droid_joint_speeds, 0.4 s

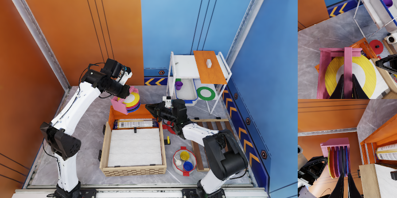R joints 22 93 47 38 -38 90, 382 -44 226, 51 85 -12, -13 -6 -99, 7. L joints -28 114 129 -71 6 -2, 418 63 292, 45 -34 -83, -49 -87 10, 14. Camera -140 -52 891, 65 0 -76, -1 -100 -1

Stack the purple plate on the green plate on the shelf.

[0.04, 0.07, 0.08, -0.03, 0.03, 0.00, 0.93, 0.00, 0.00, 0.00, 0.00, 0.00, 0.00, 1.00]
